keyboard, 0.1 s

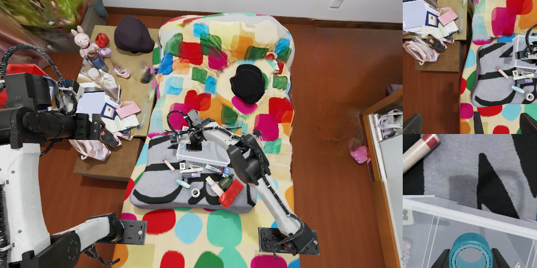R -50 961 364, -39 92 -3, -7 0 100, 38. L -322 539 267, 3 89 45, 100 0 -6, 94. Camera 1016, 1 91 41, 100 -1 0

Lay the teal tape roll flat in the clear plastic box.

R> f2 x7
